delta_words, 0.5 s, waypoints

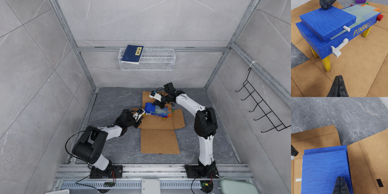R 71 755 555, -70 69 17, 25 2 97, 0. L -21 805 458, 66 50 56, 61 8 -79, 0. Camera 889, 1 77 64, 100 -1 0

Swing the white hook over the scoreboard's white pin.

R right 6 down 21 near 7 ccw 5 tipleft 4 L right 8 up 9 away 9 tipaway 4 cw 3 tipright 3
